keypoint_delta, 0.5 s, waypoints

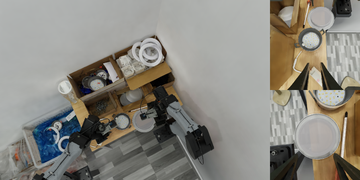R 89 1244 221, -37 91 -18, -38 3 93, 91. L -154 1193 139, 49 83 25, 46 -1 -89, 29. Camera 1278, -1 96 29, 100 1 0

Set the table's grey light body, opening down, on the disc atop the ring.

R475461499512514515519503527 L500500500502500496498500504
